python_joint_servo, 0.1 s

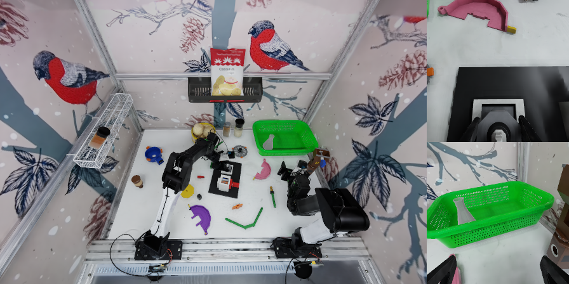R joints -2 90 12 70 15 6, 361 -357 121, 95 -28 -15, -29 -95 -8, 93. L joints -26 139 111 -49 45 72, 409 -20 42, -16 -70 -70, -97 22 0, 40. Camera -127 74 901, 65 -1 -76, -1 -100 1
right.servo_j([-0.031, 1.563, 0.204, 1.215, 0.254, 0.113])
right.gripper.move(0.093)
left.servo_j([-0.446, 2.422, 1.945, -0.857, 0.781, 1.256])
left.gripper.move(0.040)

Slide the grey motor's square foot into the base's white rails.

left.servo_j([-0.458, 2.421, 1.948, -0.849, 0.769, 1.239])
left.gripper.move(0.000)
